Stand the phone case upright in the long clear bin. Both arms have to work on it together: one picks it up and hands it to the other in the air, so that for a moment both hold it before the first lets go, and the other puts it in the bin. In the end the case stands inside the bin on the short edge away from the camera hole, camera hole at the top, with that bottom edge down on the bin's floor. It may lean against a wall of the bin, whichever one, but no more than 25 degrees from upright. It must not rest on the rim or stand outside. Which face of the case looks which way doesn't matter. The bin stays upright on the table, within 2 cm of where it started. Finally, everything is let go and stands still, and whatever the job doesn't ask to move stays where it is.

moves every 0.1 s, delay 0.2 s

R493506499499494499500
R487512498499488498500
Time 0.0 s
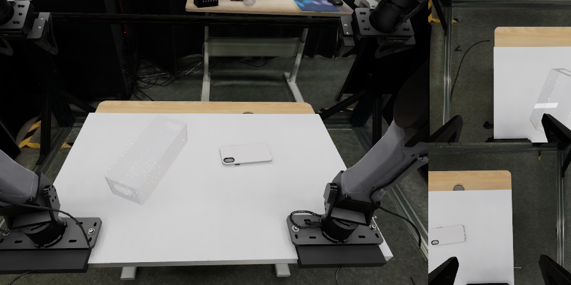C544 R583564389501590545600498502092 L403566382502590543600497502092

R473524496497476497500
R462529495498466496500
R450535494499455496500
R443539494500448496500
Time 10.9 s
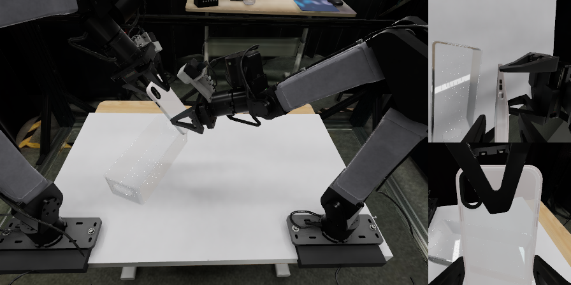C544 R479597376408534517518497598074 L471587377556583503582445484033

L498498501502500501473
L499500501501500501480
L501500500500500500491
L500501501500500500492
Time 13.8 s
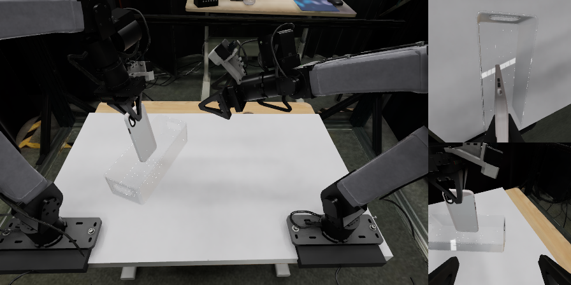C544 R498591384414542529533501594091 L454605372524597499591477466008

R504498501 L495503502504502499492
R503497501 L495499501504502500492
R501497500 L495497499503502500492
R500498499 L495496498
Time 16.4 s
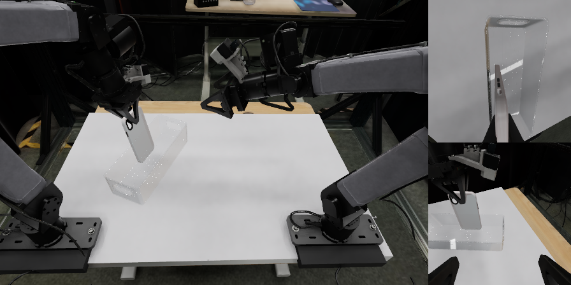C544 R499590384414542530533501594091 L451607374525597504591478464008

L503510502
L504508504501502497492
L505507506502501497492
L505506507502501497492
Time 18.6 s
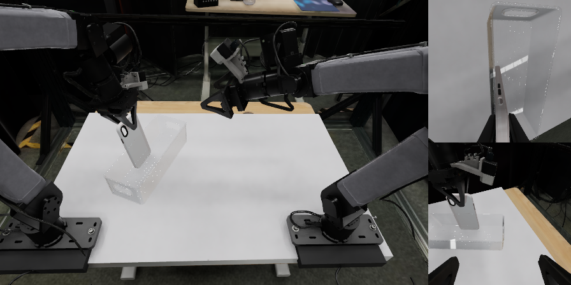C544 R499590384414542530533501594091 L450611372525597502590477464019

L500499500500500500518
L500499500500500500512
L498492499500500500506
L496485499
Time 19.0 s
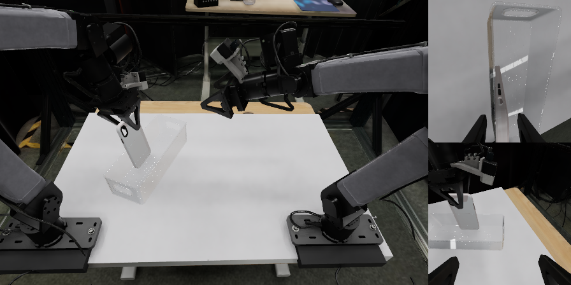C544 R499590384414542530533501594091 L450611372525597502590477464042

L492470499
L490455498
L489452496
L489458491
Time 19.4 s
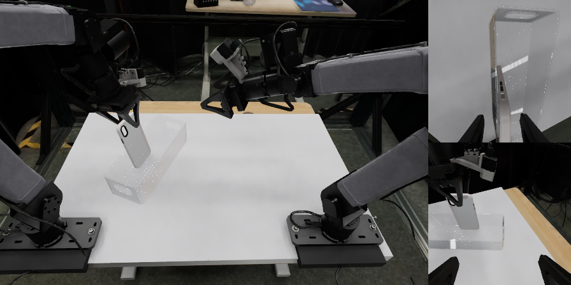C544 R499590384414542530533501594091 L448605374525597504591478464042

L491471487496501501500
L493480487496501501500
L496487489496501500500
L498491491497501500500
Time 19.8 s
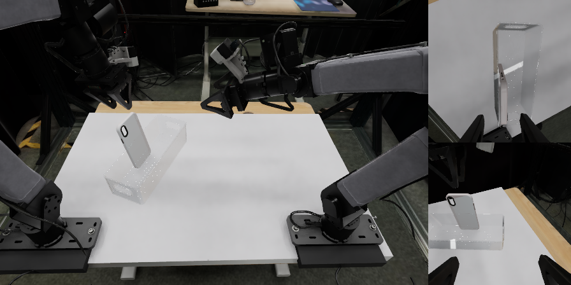C544 R499590384414542530533501594091 L446595374525597505591478464042

L499492494
L500492495
L501492496
L501492497
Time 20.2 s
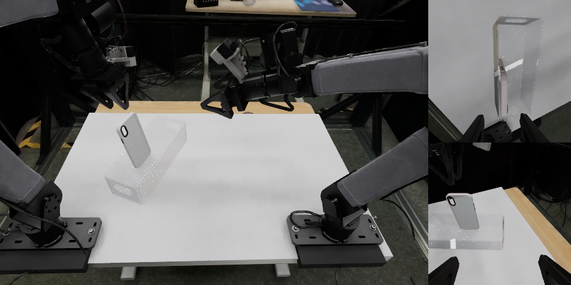C544 R499590384414542530533501594091 L445595373524597503591478464042

L501494497
L501497497
L501499498
hold
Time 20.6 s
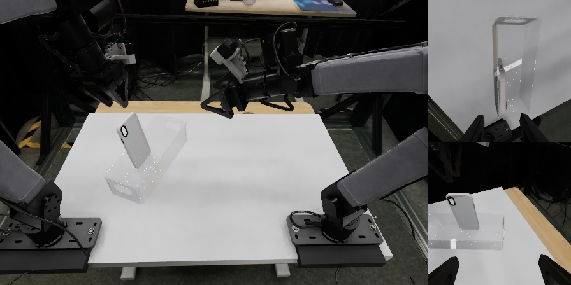C544 R499590384414542530533501594091 L445593372525597502591478464042

hold
hold
hold
hold
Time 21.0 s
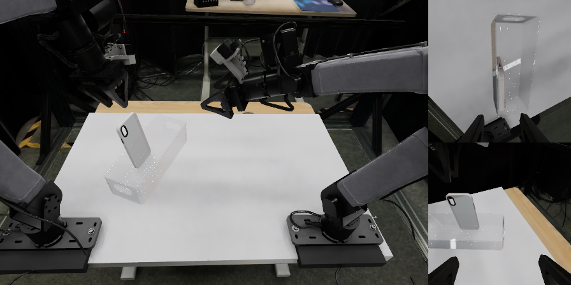C544 R499590384414542530533501594091 L445593372525597502590477464042

hold
hold
hold
hold
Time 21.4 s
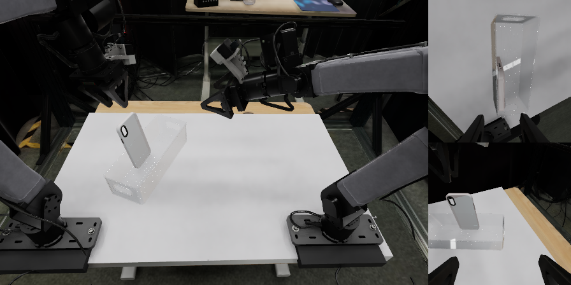C544 R499590384414542530533501594091 L445593372525597502590477464042

hold
hold
hold
hold
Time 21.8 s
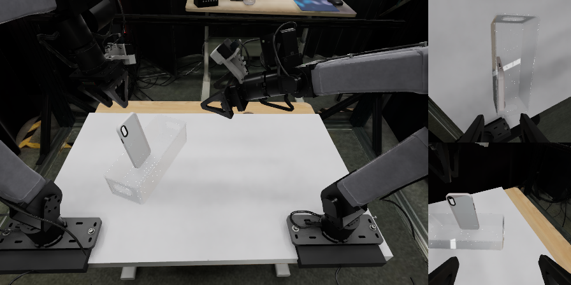C544 R499590384414542530533501594091 L445593372525597502590477464042

hold
hold
hold
hold
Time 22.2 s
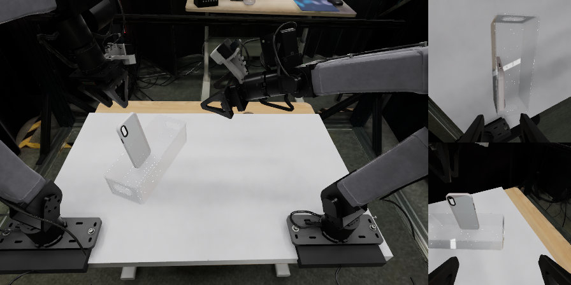C544 R499590384414542530533501594091 L445593372525597502590477464042

done
